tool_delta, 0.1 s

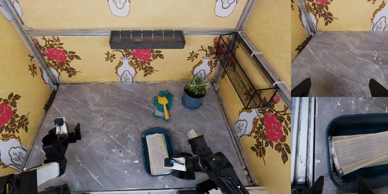R 132 783 227, -57 81 11, 2 -12 99, 50. L -397 768 434, -9 27 96, 100 3 9, 92. Camera 882, 0 77 64, 100 0 0

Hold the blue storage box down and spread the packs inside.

R514484508503511485499 L500500500
